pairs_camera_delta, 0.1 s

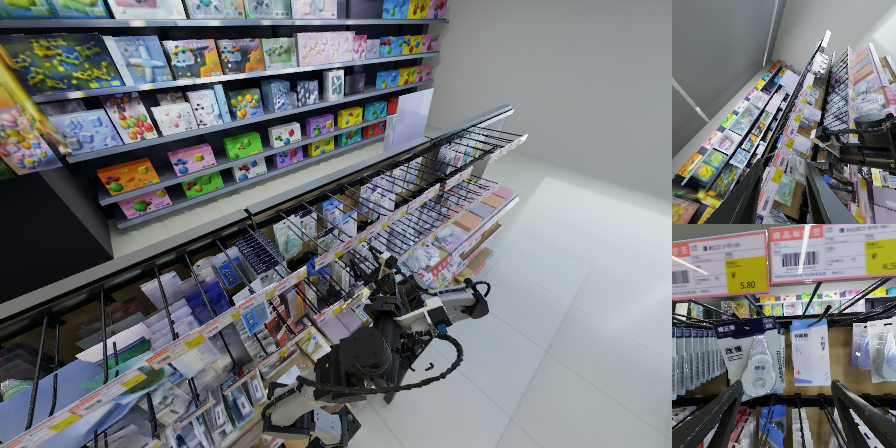R 87 104 815, -60 -77 22, 73 -41 54, 90. L 129 132 535, 30 -71 64, 52 68 51, 45. Camera 1082, 0 -77 -64

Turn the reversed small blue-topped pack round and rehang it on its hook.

R: position x=+25 y=+6 z=+42 rotation rx=-10.4 ry=+8.6 rz=-8.9 grip=-2 | L: position x=+0 y=+0 z=+0 grip=-1
